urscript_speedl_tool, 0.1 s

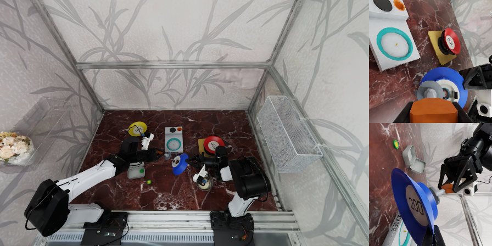R 10 782 368, -99 10 14, -8 -99 8, 3. L -135 751 396, 75 53 39, 66 -68 -33, 44. Camera 905, -1 78 63, 100 1 0

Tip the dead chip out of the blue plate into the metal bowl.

speedl(in_tool([0.043, 0.052, -0.070, 0.19, -0.42, 0.50]), a=5) # right
rq_move(255) # right
speedl(in_tool([0.012, -0.097, 0.035, 0.51, -0.20, 0.44]), a=5) # left
rq_move(255) # left
